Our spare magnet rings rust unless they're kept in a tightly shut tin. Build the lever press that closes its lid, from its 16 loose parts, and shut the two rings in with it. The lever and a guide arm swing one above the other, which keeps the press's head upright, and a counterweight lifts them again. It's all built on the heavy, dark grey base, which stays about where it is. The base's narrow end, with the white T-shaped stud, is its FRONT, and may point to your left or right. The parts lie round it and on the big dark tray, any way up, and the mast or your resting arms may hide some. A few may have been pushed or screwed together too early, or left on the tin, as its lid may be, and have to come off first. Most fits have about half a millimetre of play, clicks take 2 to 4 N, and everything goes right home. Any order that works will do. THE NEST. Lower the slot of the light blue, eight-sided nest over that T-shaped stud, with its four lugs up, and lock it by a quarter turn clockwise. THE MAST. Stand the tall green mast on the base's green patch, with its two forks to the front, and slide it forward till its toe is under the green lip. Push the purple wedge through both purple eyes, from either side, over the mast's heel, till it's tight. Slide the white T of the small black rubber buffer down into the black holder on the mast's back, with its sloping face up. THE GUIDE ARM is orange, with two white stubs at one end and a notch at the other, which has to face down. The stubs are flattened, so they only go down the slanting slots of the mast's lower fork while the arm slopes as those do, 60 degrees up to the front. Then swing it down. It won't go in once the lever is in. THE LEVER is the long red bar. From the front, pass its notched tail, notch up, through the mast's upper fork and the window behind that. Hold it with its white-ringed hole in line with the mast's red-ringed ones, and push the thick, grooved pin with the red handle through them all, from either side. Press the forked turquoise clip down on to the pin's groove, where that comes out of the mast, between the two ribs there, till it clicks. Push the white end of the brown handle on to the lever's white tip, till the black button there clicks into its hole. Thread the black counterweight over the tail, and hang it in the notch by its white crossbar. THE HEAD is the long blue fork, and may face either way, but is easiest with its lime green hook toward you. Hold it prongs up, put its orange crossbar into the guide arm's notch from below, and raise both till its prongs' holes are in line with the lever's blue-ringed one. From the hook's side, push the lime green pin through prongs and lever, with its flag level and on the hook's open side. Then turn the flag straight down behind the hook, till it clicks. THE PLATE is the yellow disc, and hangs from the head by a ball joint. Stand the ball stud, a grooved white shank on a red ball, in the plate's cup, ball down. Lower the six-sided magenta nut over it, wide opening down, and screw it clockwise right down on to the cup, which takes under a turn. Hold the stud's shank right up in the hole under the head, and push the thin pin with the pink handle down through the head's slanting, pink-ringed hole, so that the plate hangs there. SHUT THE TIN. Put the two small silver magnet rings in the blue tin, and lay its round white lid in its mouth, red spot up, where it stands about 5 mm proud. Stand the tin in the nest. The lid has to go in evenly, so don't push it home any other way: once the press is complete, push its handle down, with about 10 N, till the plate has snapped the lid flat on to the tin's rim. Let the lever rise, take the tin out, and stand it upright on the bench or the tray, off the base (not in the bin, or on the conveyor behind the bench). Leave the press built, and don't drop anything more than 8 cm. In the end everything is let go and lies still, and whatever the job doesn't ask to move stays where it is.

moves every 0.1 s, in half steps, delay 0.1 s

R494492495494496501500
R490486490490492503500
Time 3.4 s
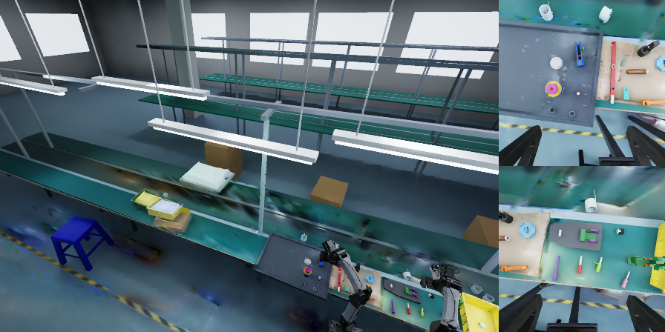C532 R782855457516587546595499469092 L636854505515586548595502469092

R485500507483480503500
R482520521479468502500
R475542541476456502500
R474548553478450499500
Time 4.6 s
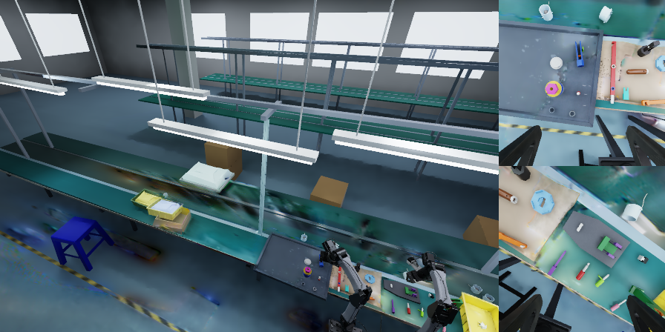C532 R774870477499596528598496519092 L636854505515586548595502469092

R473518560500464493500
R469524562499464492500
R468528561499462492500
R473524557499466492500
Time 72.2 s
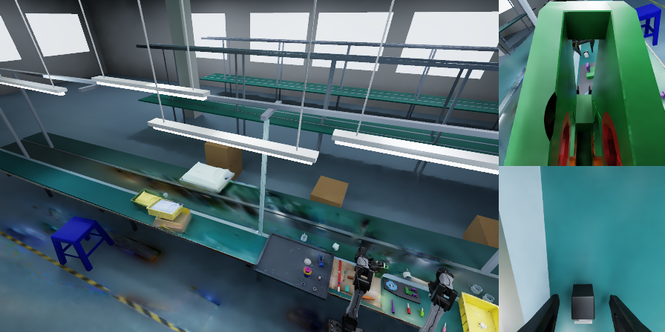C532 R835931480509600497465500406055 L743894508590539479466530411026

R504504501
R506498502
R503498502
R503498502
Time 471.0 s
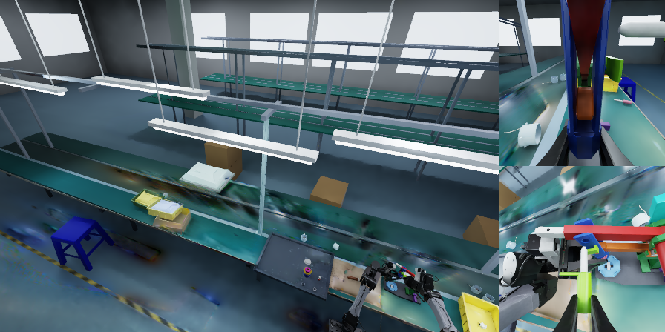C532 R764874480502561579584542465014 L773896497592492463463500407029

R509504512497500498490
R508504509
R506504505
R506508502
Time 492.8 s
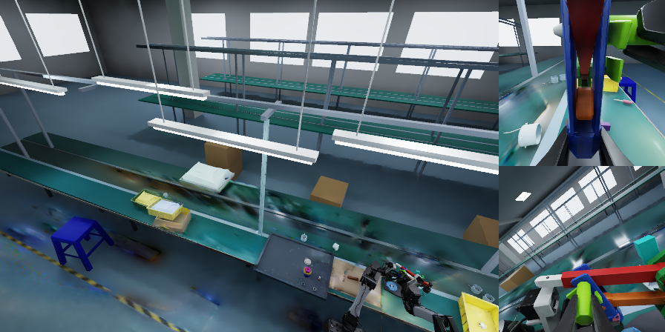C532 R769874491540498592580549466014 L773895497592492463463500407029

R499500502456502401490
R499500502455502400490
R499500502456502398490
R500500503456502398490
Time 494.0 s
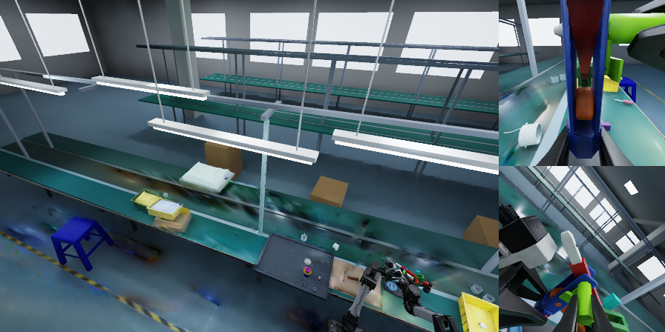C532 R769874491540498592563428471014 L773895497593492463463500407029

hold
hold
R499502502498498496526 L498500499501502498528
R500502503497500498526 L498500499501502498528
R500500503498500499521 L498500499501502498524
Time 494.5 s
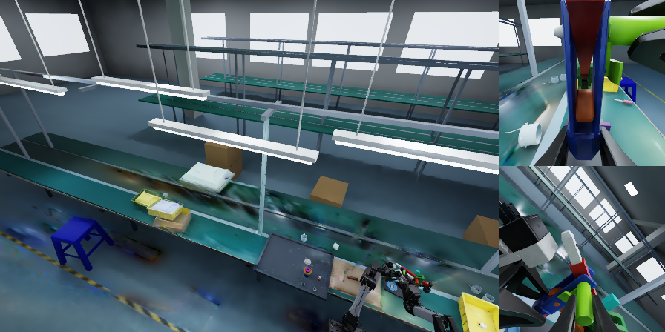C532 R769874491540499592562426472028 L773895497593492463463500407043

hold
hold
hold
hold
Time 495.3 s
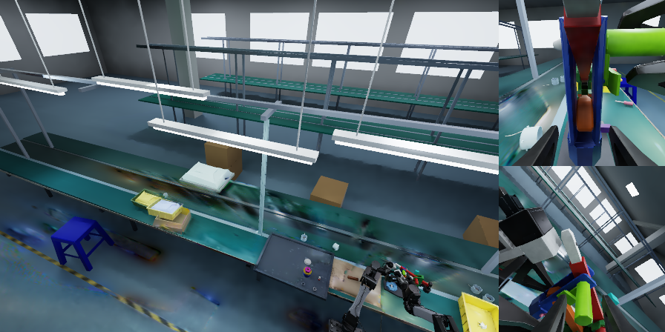C532 R769874491540499592561425473039 L773894498592491463463502407055

R499496502 L500510500
R499496502 L500508500
R500496500 L500506500
R500496500
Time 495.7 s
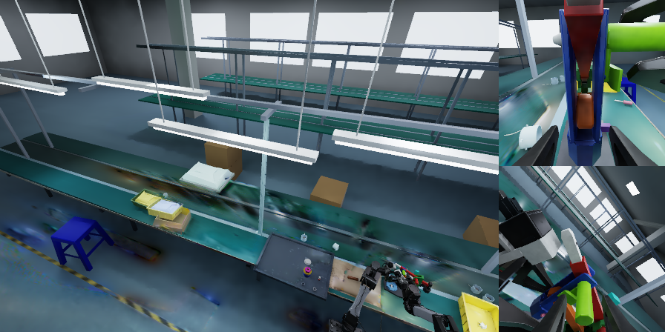C532 R769875491540500592562426473039 L773895497592492462462501407055

R500496500
R500496500
R500496500
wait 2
R500498497
R498500493500502500500
R497500488
R495502484
R493504475
R494506468
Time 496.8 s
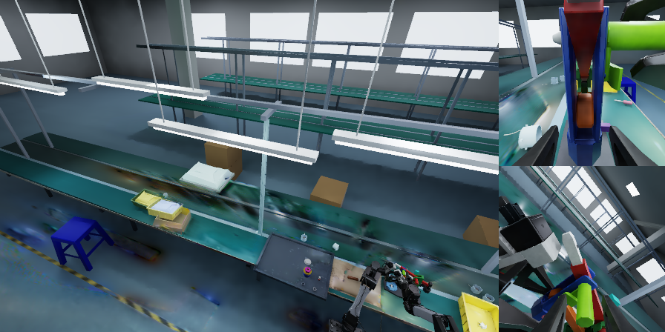C532 R768874491539499592562426473039 L773895497592492462462501407055

R490516456494504501500
R489528447492506501500
R484534448487502500500 L496500502
R480540453483500500500 L492500507502500501500
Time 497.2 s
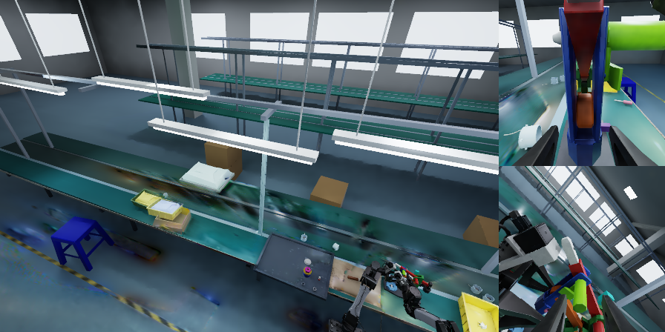C532 R766871487537497593562427472039 L773895497592492462462501407055

R470540470475496497500 L490502507
R460544483471490496500 L486502505502500504500
R458548499465488494514 L480504510
R460540510464486491514 L475506514501500506500
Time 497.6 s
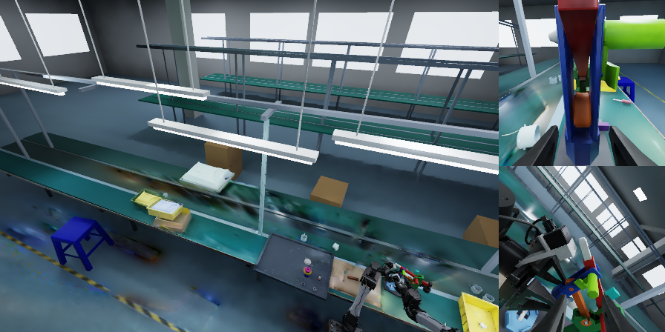C532 R759874484532504595563425482042 L773895497592492461461501408055

R457528521466482489508 L465504517502500507500
R453530527461478489500 L461504516504500508500
R444544538455472487500 L454500516505498506500
R436552542451468489500 L449492515506498505500
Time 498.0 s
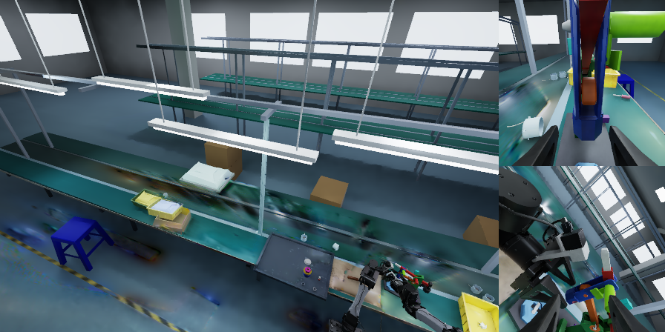C532 R753875488525517596563422497053 L769898500592495461461500408055

R438556541451466489500 L439476529506494502500
R438558536452466492500 L429460542506490499500
R453550523460472493500 L438458536506490499500
R458550516463474493500 L438456541503486500500
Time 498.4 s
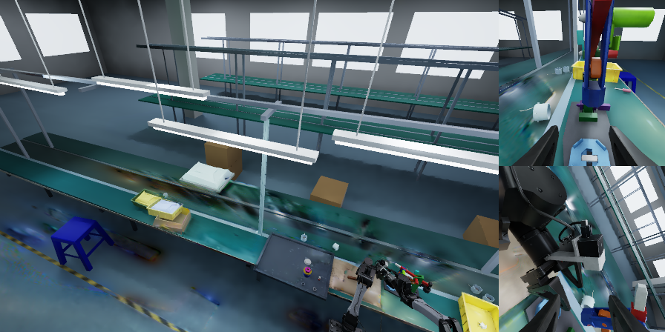C532 R745879497512535593559423521053 L761900506594497465465499406055

R462550514465474494500 L441454543503482500500
R460548520464474495500 L436452550500478500500
R469540512472480497500 L450456538500484500500
R470542507472480497500 L449458542500480500500
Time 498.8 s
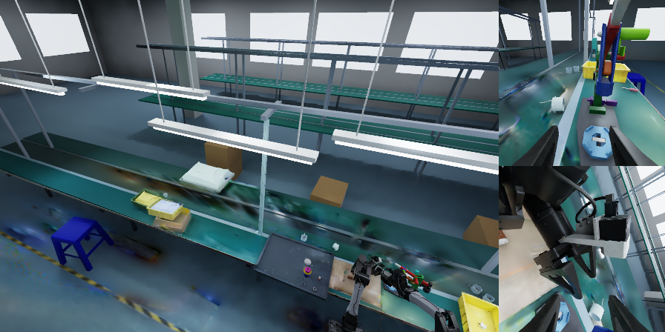C532 R740884502503548588556427538053 L753897514596497473473499404055

R468546506471478499500 L450458548497478500500
R464548515468476499500 L442454559497472500500
R471540509474480498500 L452456549499476502500
R472542504473480500500 L451456553497472500500
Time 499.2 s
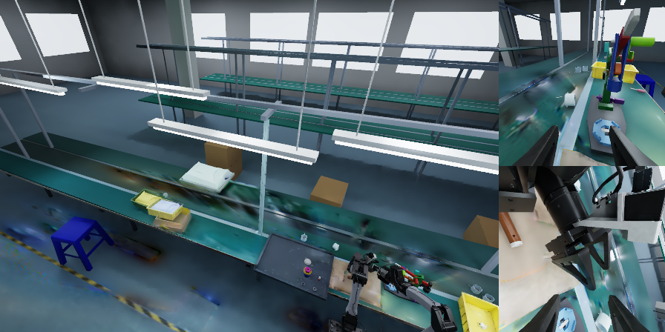C532 R736888505496557582553432550053 L745895522598498481481497402055

R470546503470480500500 L451456556497470500500
R466550509466478502500 L443456567499466502500
R474546501472482501500 L452460554500472500500
R475548494470480503500 L451456556502470501500
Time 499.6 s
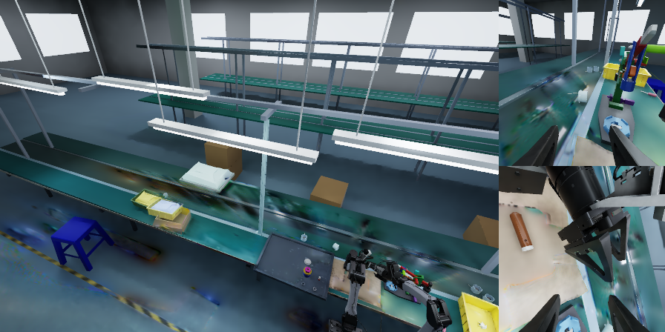C532 R732891509489566575551439561053 L738893530600499493493493401055

R473552493468478503500 L450452560503468500500
R467554501465476504500 L441444570503464500500
R465560497462476507500 L429438579504462501500
R467564491460476508500 L426436580506462502500
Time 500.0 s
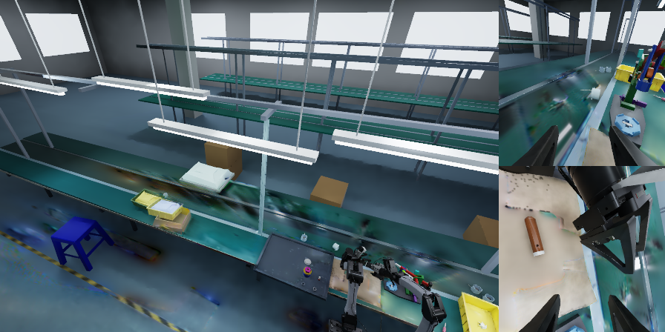C532 R727896512481573565547448571053 L731893539600500505505488401055

R468564486458476509500 L429434577506462502500
R469562485460478510500 L429436572506464502500
R470564480459478512500 L426438570506464502500
R469564477459480512500 L422438569506464502500
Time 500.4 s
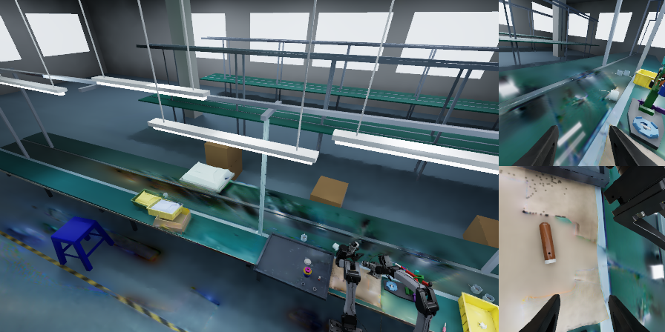C532 R722902515473581552543462582053 L720891550598502521521486403055

R466564475459480512500 L418434567506464502500
R466564472460480513500 L419430562508464503500
R467560468463480513500 L429430552509468502500
R465558467464480511500 L436430542509472502500
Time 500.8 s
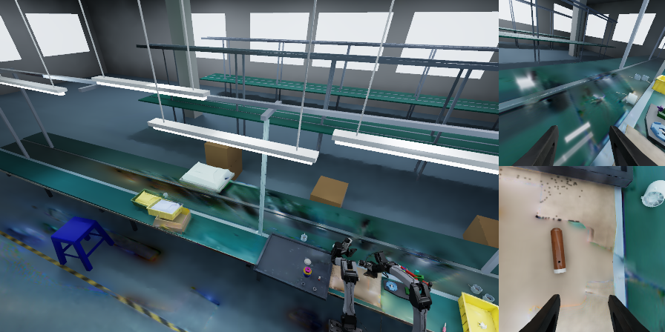C532 R718908517465585539539476589053 L709889560593504536536483408055

R467556468467482511500 L444432536510476503500
R470552470470484510500 L451434529510480503500
R478544466475486507500 L461436519512484501500
R478540466478488506500 L467436515513486502500
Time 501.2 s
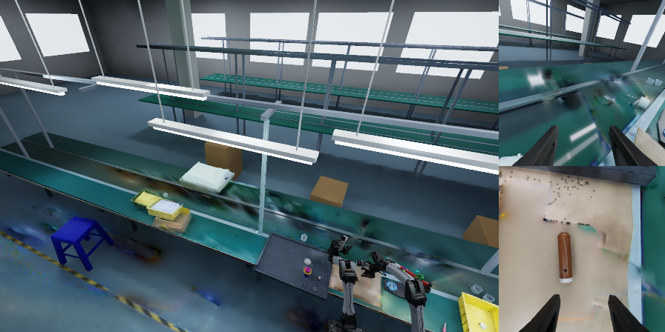C532 R715913517460587529537486592053 L702888565590505544544482412055

R477538468481488506500 L469436512513486502500
R474538471481490506500 L468434513513486502500
R475540469481490506500 L468432513513486502500
R478540469482490504500 L469430512513486502500
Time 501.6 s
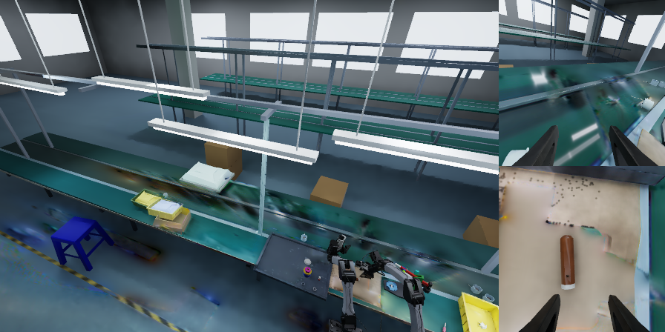C532 R713916518458587527535489593053 L699888567588506547547481414055

R480538470482492504500 L470430510516488502500
R480536473483492503500 L470430510516488502500
R485532474485492504500 L474432508516490502500
R486528472485492504500 L479434505515490503500
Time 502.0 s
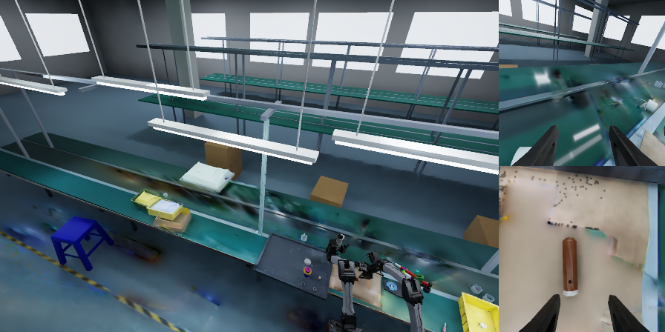C532 R711918517457587525534490594053 L697887568587506549549481415055

R489524472485494504500 L483438503513492502500
R490524473486494502500 L484438501513492502500
R490524473486494502500 L486436502516492502500
R491526471486494502500 L486436502516492502500
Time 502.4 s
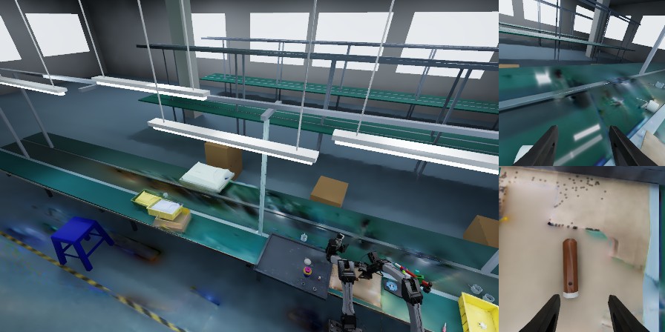C532 R711919517457587524534491594053 L696887569587506550550480416055

R492522474486494502500 L487442500515494503500
R494516478490496500500 L490458500510496503500
R497508488494496501500 L494482501
R499502494 L499504502
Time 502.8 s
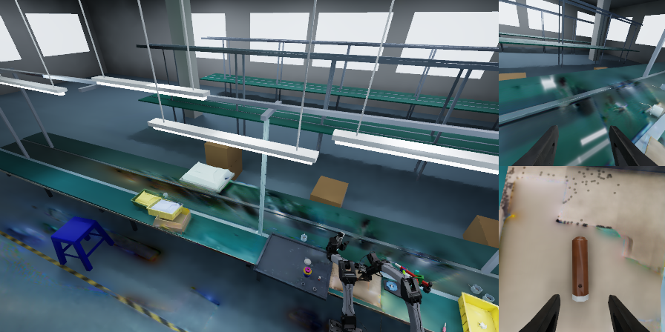C532 R710922514456588518532497595053 L694878569585503552552487416055

L502516501
L502514501
L502512501
L502510501
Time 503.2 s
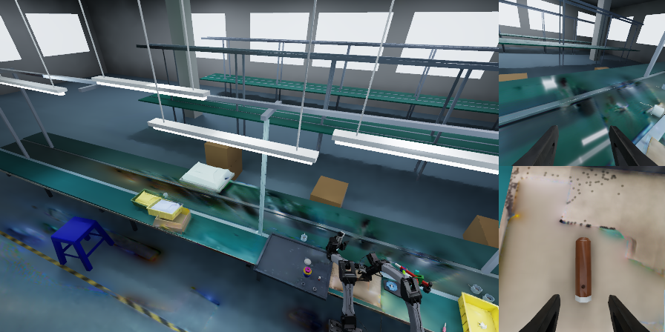C532 R709922514455588517531497595053 L694877569585503553553488416055

L502510501
L502510501
L503510500
L503510500
L502508501
R498506503 L500508500
R495510504 L500508500
R494516505 L503508500
R492518507 L502508501
R490518507 L500508500
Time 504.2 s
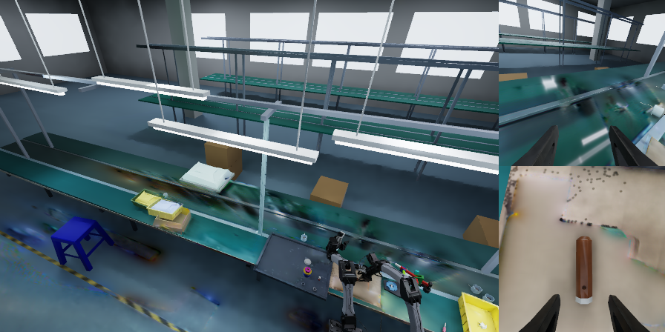C532 R709923514455588516531498595053 L694877569585503553553487416055

R488516506 L500508500
R486516509 L500508500
R484516511 L501508498
R486520512 L501508498
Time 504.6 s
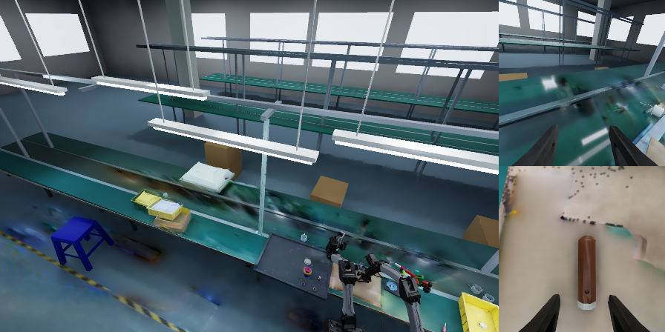C532 R709925513455588515530500595053 L694878569585503553553487416055

R488520513 L500506500
R488520513 L500506500
R486522512 L501504498
R487524510
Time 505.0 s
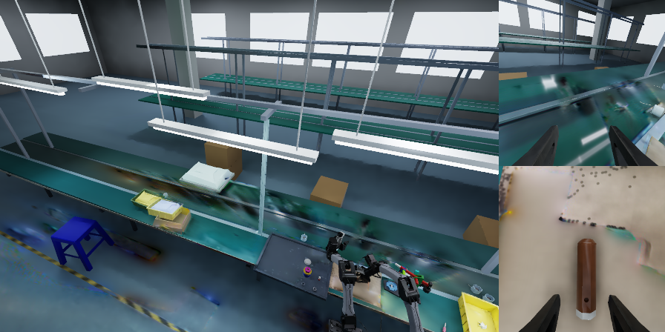C532 R708927514455588515530499595053 L694878569585504553553487416055

R487524508
R490520507
R492516507
R494514505
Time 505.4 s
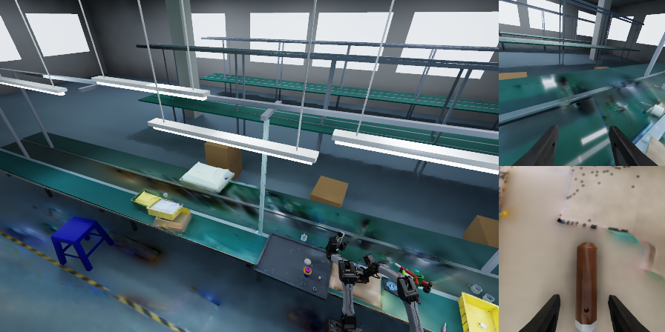C532 R706929514455588515529499596053 L694879569585504553553487416055

R495512506
R496512505
R495512504
R496510502
